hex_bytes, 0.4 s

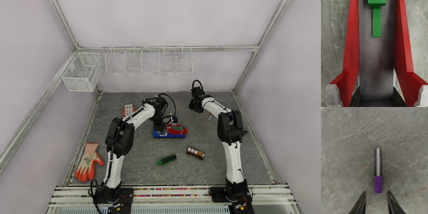R 248 843 669, 7 88 47, 91 14 -40, 32. L 5 811 479, 28 96 0, 0 0 -100, 38. Camera 881, -1 78 63, 100 1 0

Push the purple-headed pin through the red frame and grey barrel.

7FC7FC7FD7FF7FE7F9A5D7FF7FF804800800800FFF
